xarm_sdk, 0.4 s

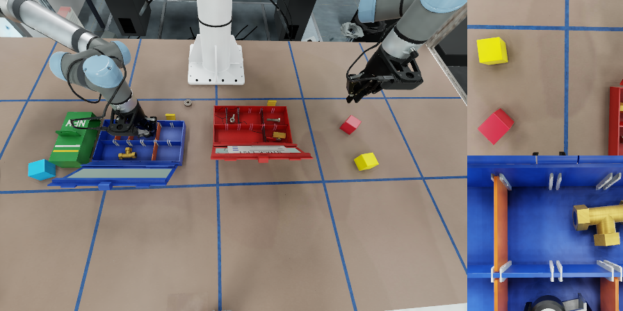R 382 -288 20, 0 -1 -100, -3 -100 1, 52. L 386 448 218, 0 0 -100, -1 -100 0, 24. Camera 803 7 704, -41 7 -91, 5 100 5
right.set_servo_cartesian([381.6, -287.5, 19.8, 179.6, 0.0, -1.9])
right.set_gripper_position(504)
left.set_servo_cartesian([386.3, 448.4, 218.4, 180.0, -0.2, -0.8])
left.set_gripper_position(234)

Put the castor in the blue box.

right.set_servo_cartesian([380.9, -287.3, 25.3, 179.6, 0.3, -1.9])
right.set_gripper_position(650)
left.set_servo_cartesian([386.3, 448.4, 218.5, 180.0, -0.2, -0.8])
left.set_gripper_position(228)
